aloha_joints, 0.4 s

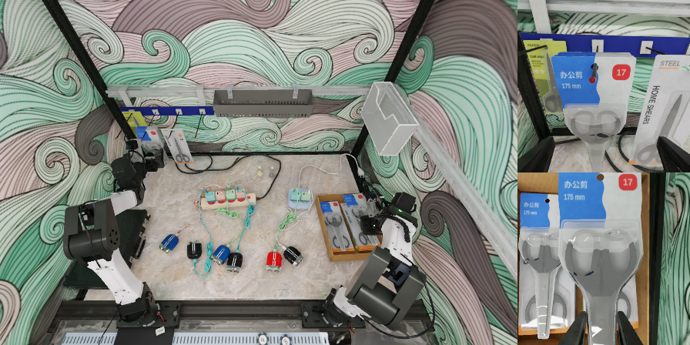R joints -38 81 55 -42 -13 -39, 274 -470 112, 44 -5 -90, 6 -100 8, 29. L joints 14 108 64 42 16 0, 551 395 234, 100 -3 -5, -3 -100 2, 95. Camera -108 -69 883, 64 1 -77, 0 -100 -1
[0.240, 1.887, 1.114, 0.730, 0.278, -0.005, 0.99, -0.669, 1.415, 0.967, -0.726, -0.230, -0.688, 0.30]

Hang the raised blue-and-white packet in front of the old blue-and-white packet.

[0.181, 1.635, 0.855, 0.783, 0.197, -0.146, 1.00, -0.563, 1.249, 1.044, -0.774, -0.198, -0.780, 0.24]
